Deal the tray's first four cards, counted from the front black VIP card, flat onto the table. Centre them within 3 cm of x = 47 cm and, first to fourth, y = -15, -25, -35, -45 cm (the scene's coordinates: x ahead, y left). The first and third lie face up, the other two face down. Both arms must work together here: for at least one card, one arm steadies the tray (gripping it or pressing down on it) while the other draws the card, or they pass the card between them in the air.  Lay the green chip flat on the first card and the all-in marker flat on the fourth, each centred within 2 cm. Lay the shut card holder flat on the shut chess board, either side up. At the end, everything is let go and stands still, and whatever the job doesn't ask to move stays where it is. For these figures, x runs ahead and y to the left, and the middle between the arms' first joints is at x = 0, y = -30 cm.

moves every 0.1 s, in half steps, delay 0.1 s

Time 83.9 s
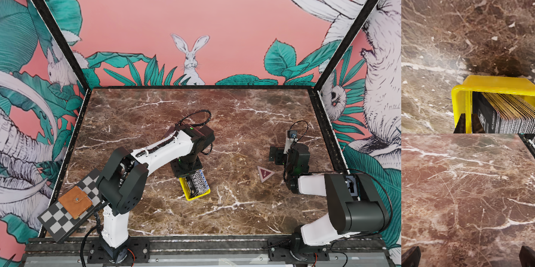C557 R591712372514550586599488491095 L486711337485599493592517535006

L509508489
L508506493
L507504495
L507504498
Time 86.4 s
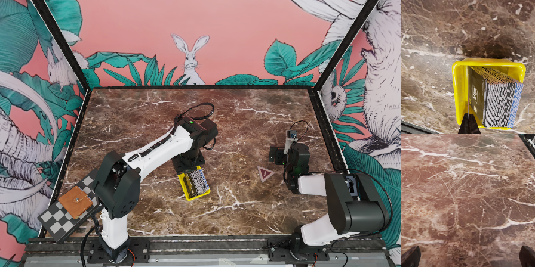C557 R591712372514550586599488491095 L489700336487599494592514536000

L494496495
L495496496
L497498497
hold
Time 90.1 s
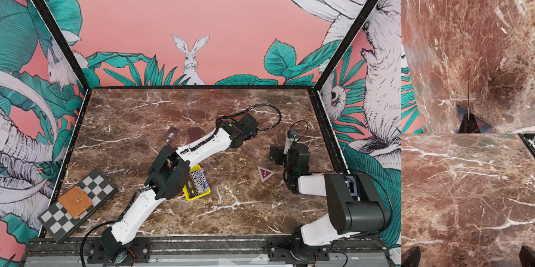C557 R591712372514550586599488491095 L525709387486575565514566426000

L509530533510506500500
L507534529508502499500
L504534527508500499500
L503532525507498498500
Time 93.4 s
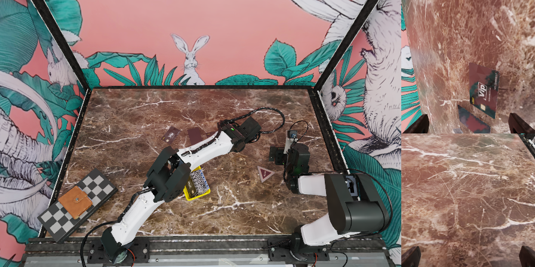C557 R591712372514550586599488491095 L527707383487573567517569429078

L474508446488446480500
L470520442487444482500
L473526437487444482500
L477534433484446482500
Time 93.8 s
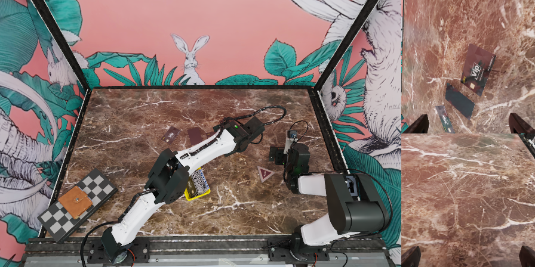C557 R591712372514550586599488491095 L523702376479577560545563436078

L480538430482446481500
L481540431481446479500
L481538431481446479500
L481534431481446479500
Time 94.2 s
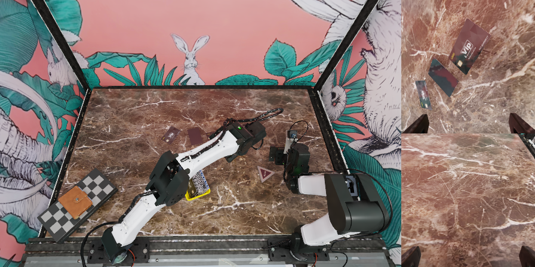C557 R591712372514550586599488491095 L521702368474581552563555446078

L482528429481446479500
L481524428482446478500
L481518425482446478500
L479514424482446478500
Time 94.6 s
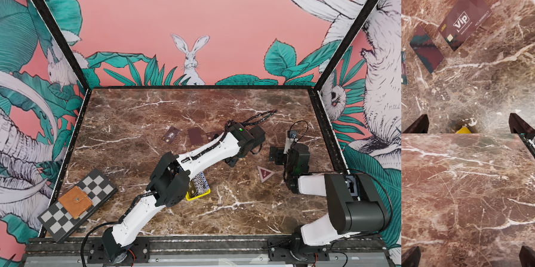C557 R591712372514550586599488491095 L519705360472587541581544461078

L481512425484446479500
L481516425482446481500
L481520425481446479500
L482520424481446479500
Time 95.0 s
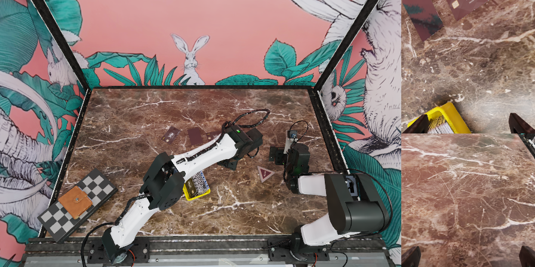C557 R591712372514550586599488491095 L516704350475592529594531484078

L483520425481446479500
L489518427482446478500
L492520430482446478500
L492520430482446478500
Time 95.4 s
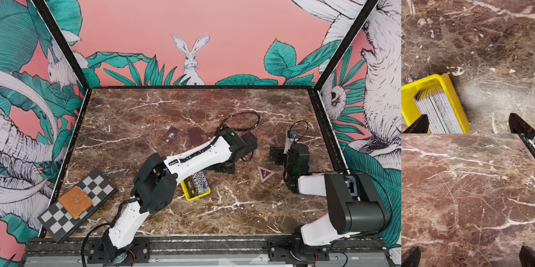C557 R591712372514550586599488491095 L512704341479596518598520507078

L492522430482446478500
L494522428482448478500
L495522429480448477500
L497522431480448477500
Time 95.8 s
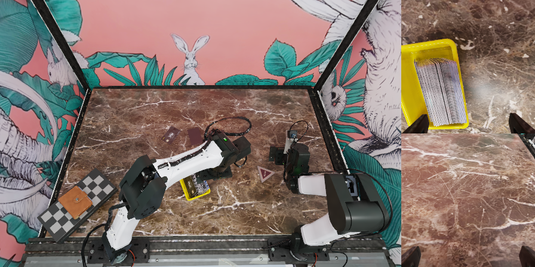C557 R591712372514550586599488491095 L510704334486598511596511527078

L497524433480448477500
L499528438481450479500
L503526448484460485500
L506532467486474492500
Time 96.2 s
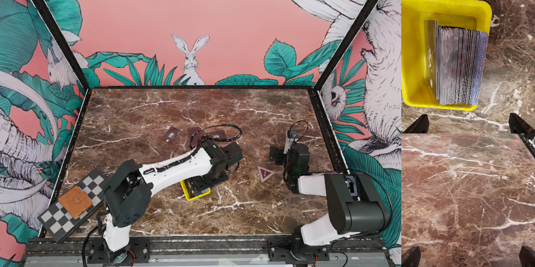C557 R591712372514550586599488491095 L508705326496600504587502549078

L506538479487484497500
L503542487487492500500
L497542487487494503500
L495540491486496504500
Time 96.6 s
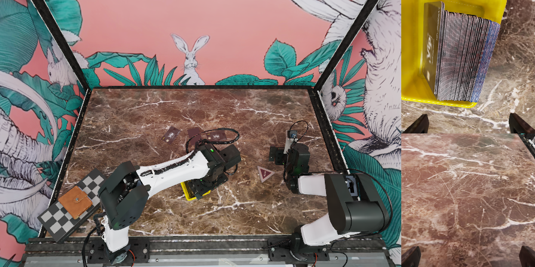C557 R591712372514550586599488491095 L509707324500600504583498555078

L491538495488498506500
L488538498488498506500
L487538497487498507500
L486536492485500509500
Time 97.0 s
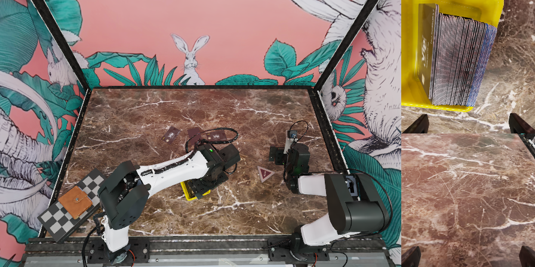C557 R591712372514550586599488491095 L509708325502600504583496556078

L489534488485502509500
L488534486485502509500
L490536484485502509500
L490536484485500509500
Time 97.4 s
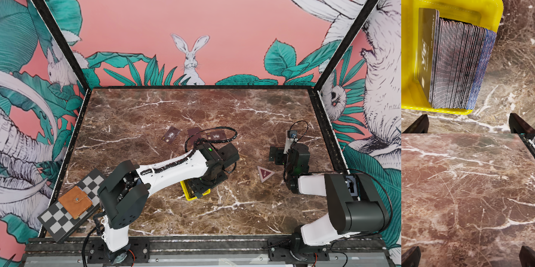C557 R591712372514550586599488491095 L509708326502600504583496556078

L488534486487500510500
L490526490489500507500
L493512492495500503500
L495502496
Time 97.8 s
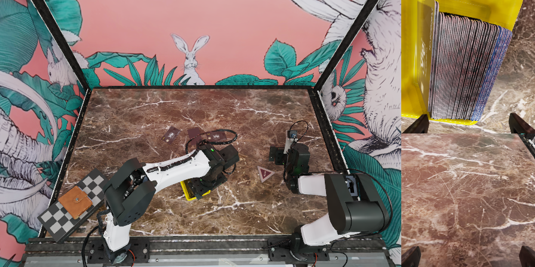C557 R591712372514550586599488491095 L508712325499600499583501556078

L497498497
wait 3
L498498506
L498498512
L499498514
L499498514
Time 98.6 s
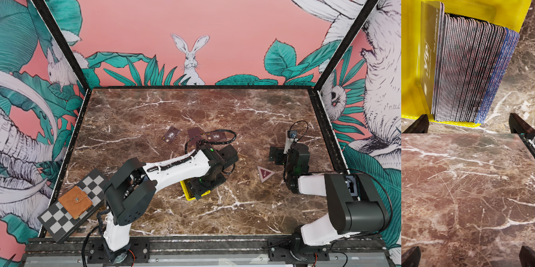C557 R591712372514550586599488491095 L507712325499600498583502556078

L500498516
L502498517
L502498520
L502496522
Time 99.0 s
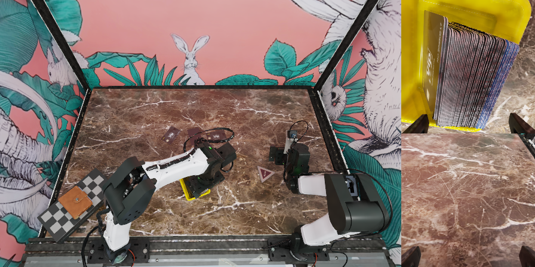C557 R591712372514550586599488491095 L506713326498600498582503557078

L504496524
L507494523
L508494519
L509494515
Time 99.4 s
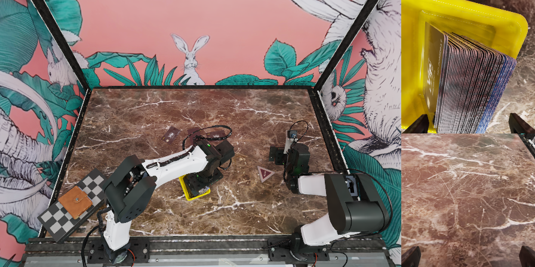C557 R591712372514550586599488491095 L505713328498600498582503557078

L510494510
L510494510
L510494510
L508496509
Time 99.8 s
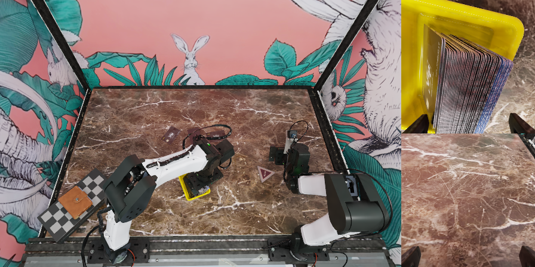C557 R591712372514550586599488491095 L506713329498600498583503556078

L505498507
L503500505
L503500505
L505498504
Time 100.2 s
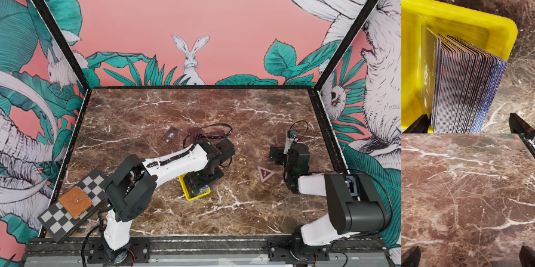C557 R591712372514550586599488491095 L506712330498600498583502556078

L505500504
L503500503
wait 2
L501500506
L499500507
L498500509
L497500510
L498500509
L498500506
hold
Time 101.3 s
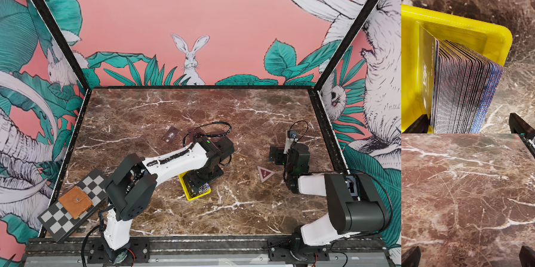C557 R591712372514550586599488491095 L506712331499600498582502557078

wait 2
L501500496499498502500
L505498491
L506498489
L507498488
L504498488
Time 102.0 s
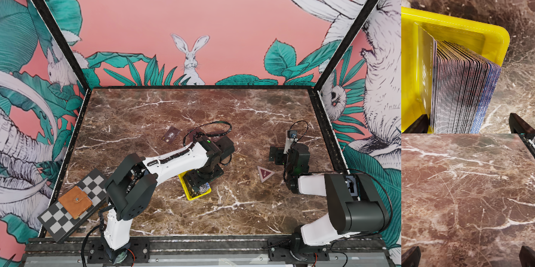C557 R591712372514550586599488491095 L506712331499600498582502557078

L506498487
L505500484
L507498482
L508500478
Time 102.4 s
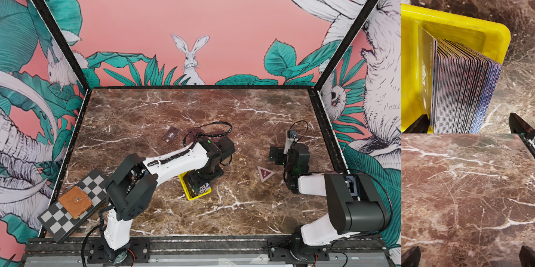C557 R591712372514550586599488491095 L507712331499600498582502557078

L507500475
L505500478
L504500475
L504500475
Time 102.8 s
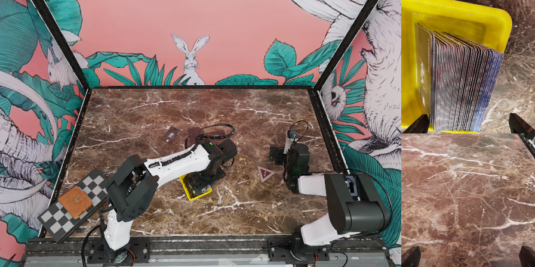C557 R591712372514550586599488491095 L508712329499600499582502557078

L505500471
L503500474
L499500479
L495500483
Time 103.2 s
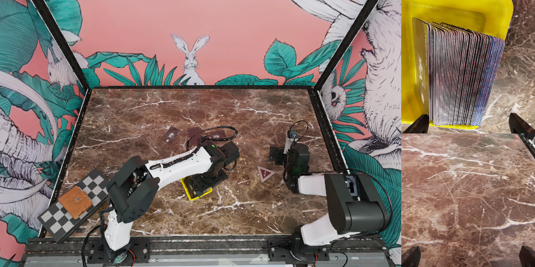C557 R591712372514550586599488491095 L509712327499600499582502557078

L494500485
L496498486
L496494492
L498492496
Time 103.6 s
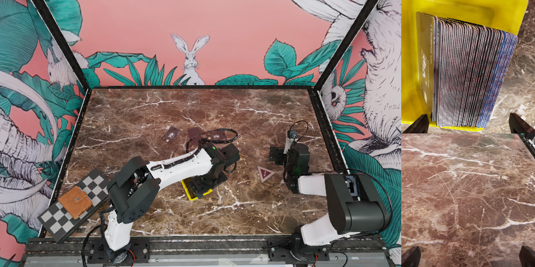C557 R591712372514550586599488491095 L509713326498600498582503557078

L500492497
L501494498
L500496497
hold
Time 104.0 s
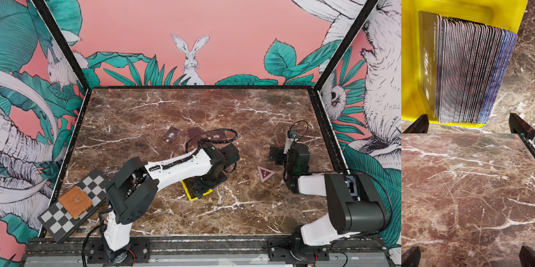C557 R591712372514550586599488491095 L509712326498600498582502558078

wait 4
L485500506500494500500
L472502513500488500500
L470508512500490500500
L477512515501492498500
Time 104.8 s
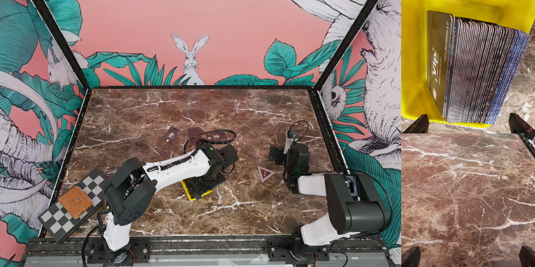C557 R591712372514550586599488491095 L506712325498600498581503559078

L487512513503494497500
L492510509
L486504504503508497500
L477504500501516498500
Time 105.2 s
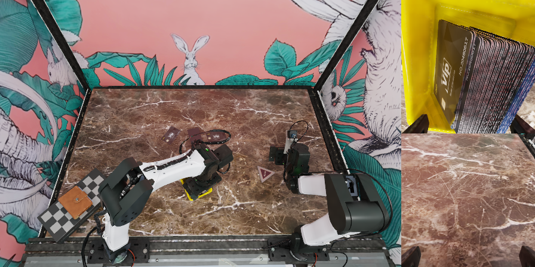C557 R591712372514550586599488491095 L504714325498600498580503560078

L470504496502526501500
L467504494502530501500
L477500500502524501500
L486496504502514501500
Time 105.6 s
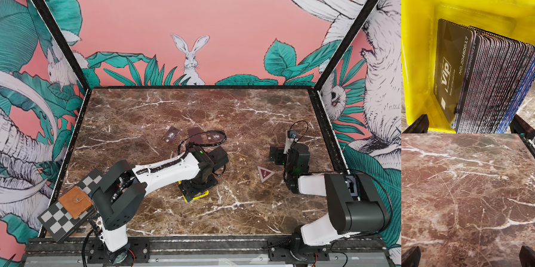C557 R591712372514550586599488491095 L500713323499600498586502552079

L503490505502508501500
L514484501
L521484496
L524488496
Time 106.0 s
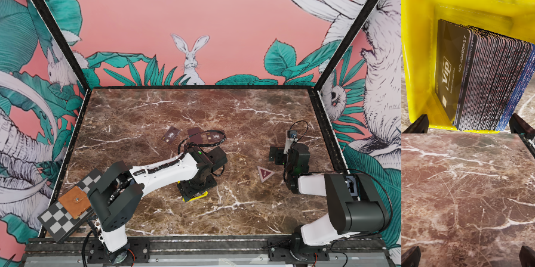C557 R591712372514550586599488491095 L500712322499600498588501548079

L521498493
L518502497
L517504501
L514506511
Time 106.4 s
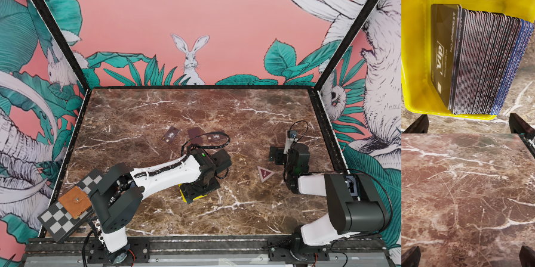C557 R591712372514550586599488491095 L502711320499600499588501547079

L511510519
L508512519
L507512516
L507512513
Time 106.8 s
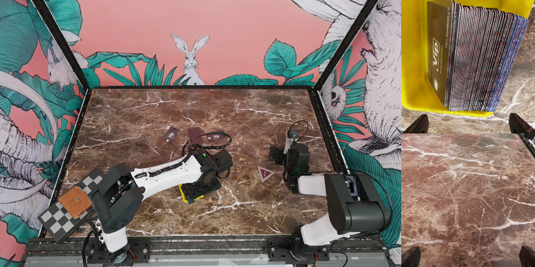C557 R591712372514550586599488491095 L503711320500600499588501547079

L507510513
L507510513
L507510513
L506508512
L502506510
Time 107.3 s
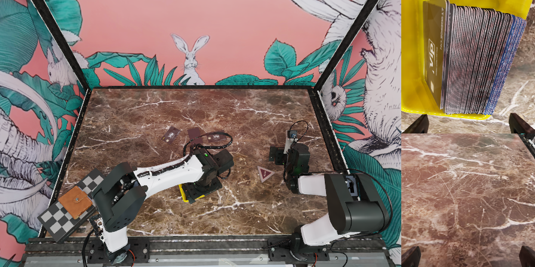C557 R591712372514550586599488491095 L504712320499600498588502547079

L501500508
L499500507
L501500506
hold
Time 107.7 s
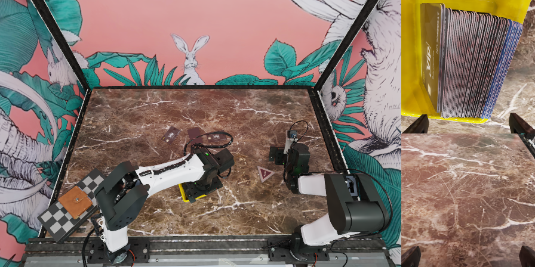C557 R591712372514550586599488491095 L504712321499600499588502547079

hold
hold
hold
L509500502500496500500
L516500505500490500500
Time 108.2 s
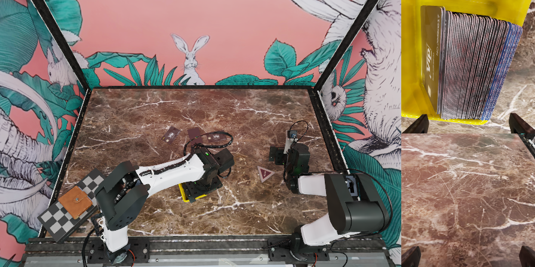C557 R591712372514550586599488491095 L504712322498600499588502547079

L512500507500490500500
L502502507499492502500
L495500506
L492500509
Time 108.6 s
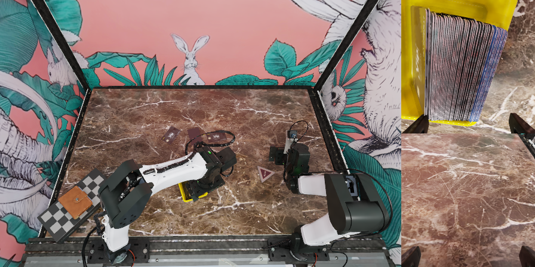C557 R591712372514550586599488491095 L506712323499600499587501550079

L490500512
L492500514
L492502509
L494502508
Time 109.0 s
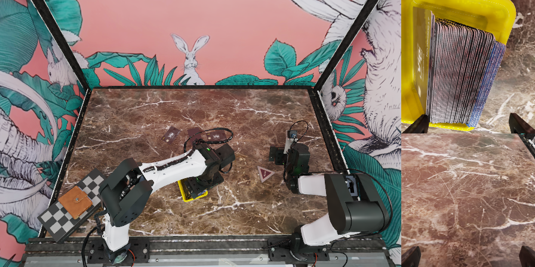C557 R591712372514550586599488491095 L505712326499600499585501552079

L494502508
L495500506
L496500505
hold
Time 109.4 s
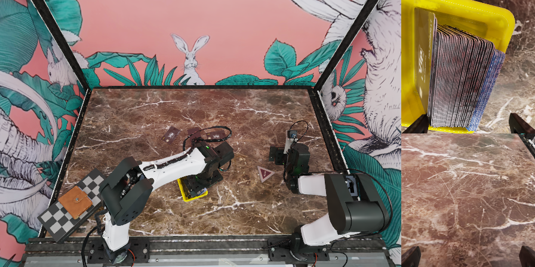C557 R591712372514550586599488491095 L505712327499600499585502553079

hold
hold
L500502497497508500500
L504502495499514502500
L505502494500516500500
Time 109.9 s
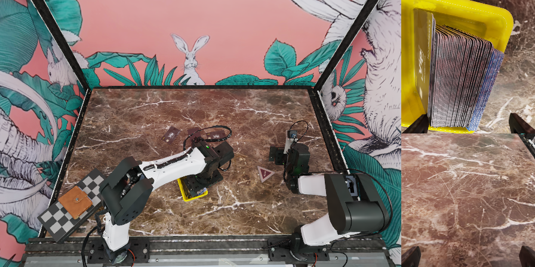C557 R591712372514550586599488491095 L505712327499600499586502551079

L506500492498518499500
L505500491498520499500
L506500489500520500500
L506500489500520500500
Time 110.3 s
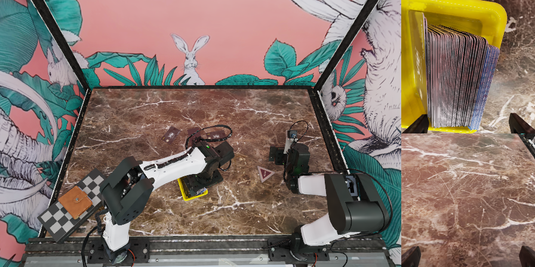C557 R591712372514550586599488491095 L505712327498600499589502545079

L506500489498520499500
L505500491498516499500
L505500491500512500500
L507500488500508500500
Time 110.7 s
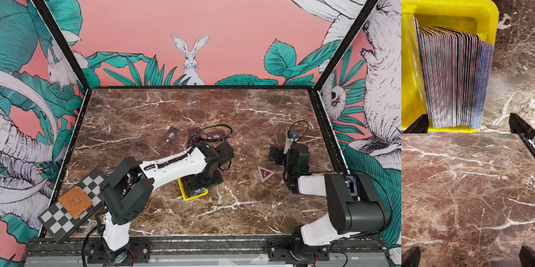C557 R591712372514550586599488491095 L505712327498600499592502538079

L507500485
L508500483
L508500481
L509500479
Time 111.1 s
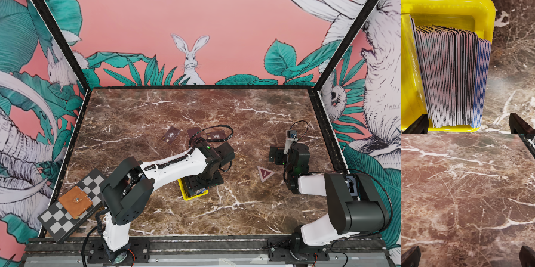C557 R591712372514550586599488491095 L505712327498600499593502537079

L509500479
L507500482
L505502484
L504500485
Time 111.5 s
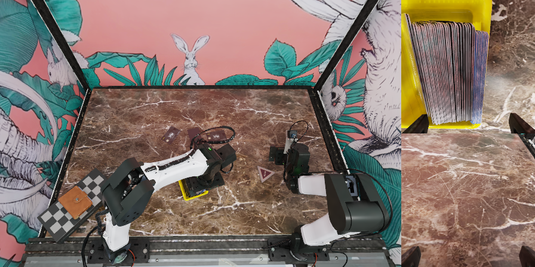C557 R591712372514550586599488491095 L506712326498600500594502535079

L504502485
L504502485
L504502485
L503500487
L498502490
L497500495
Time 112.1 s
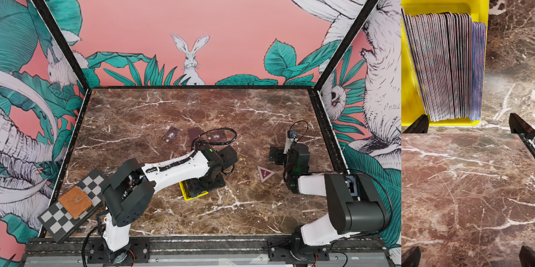C557 R591712372514550586599488491095 L507712324498600500594502535079

L497498497
L500494500
L500494500
L500494500
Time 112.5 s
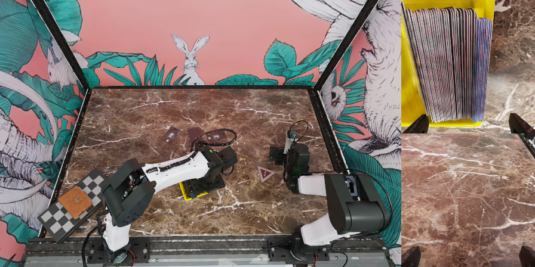C557 R591712372514550586599488491095 L506713324497600499594503535079

L500494500
L500494500
L500496500
hold
hold
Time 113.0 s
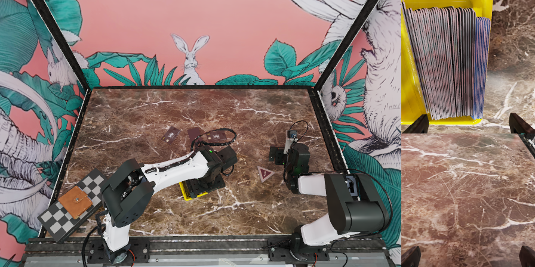C557 R591712372514550586599488491095 L507712324498600499594502535079

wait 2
L498500506500486500500
L496498512500474500500
L493498515500466500500
L493498518500460500500
